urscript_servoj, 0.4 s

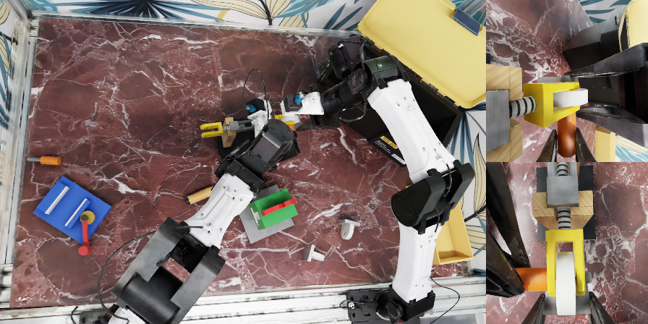R joints 17 140 133 -79 -26 -80, 446 -91 93, -8 45 -89, 99 12 -3, 40. L joints -39 113 69 10 9 -66, 400 -61 105, 52 -65 -55, 9 -60 80, 17. Camera 153 197 857, 23 -18 -96, -4 -98 17
servoj([0.2968, 2.4354, 2.3242, -1.3771, -0.4567, -1.3882]) # right
rq_move(147) # right
servoj([-0.6875, 1.9642, 1.2097, 0.1762, 0.1657, -1.1492]) # left
rq_move(210) # left

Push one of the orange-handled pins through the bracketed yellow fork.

servoj([0.2945, 2.4302, 2.3124, -1.3686, -0.4653, -1.3901]) # right
rq_move(118) # right
servoj([-0.6875, 1.9642, 1.2097, 0.1761, 0.1658, -1.1483]) # left
rq_move(252) # left
